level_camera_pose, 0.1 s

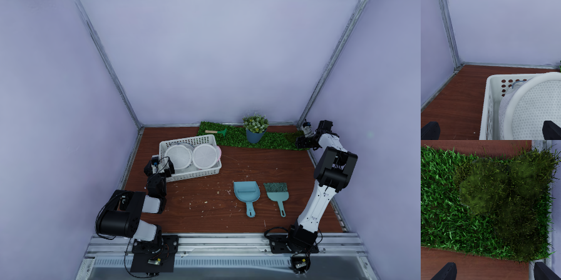R 536 810 650, -1 83 56, 100 -3 5, 72. L -286 740 491, -21 6 98, 98 5 21, 93. Camera 881, -2 76 65, 100 3 0
R634703413499583556600497505072 L429685373479506598598505521093

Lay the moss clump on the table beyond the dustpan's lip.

R637701416499581559600496507072
